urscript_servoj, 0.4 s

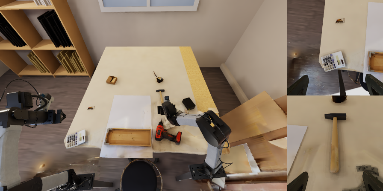R joints 30 112 57 16 25 18, 456 -215 53, 82 -1 -57, 0 -100 1, 92. L joints 12 77 99 -83 5 11, 280 445 306, 48 1 -88, 0 -100 -1, 92. Camera -53 -19 860, 62 -3 -78, -7 -100 -2
servoj([0.5264, 1.9611, 1.0013, 0.2841, 0.4317, 0.3133]) # right
rq_move(0) # right
servoj([0.2111, 1.3503, 1.7201, -1.4481, 0.0926, 0.1928]) # left
rq_move(0) # left

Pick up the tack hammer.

servoj([0.5350, 1.9680, 1.0241, 0.2899, 0.4488, 0.3200]) # right
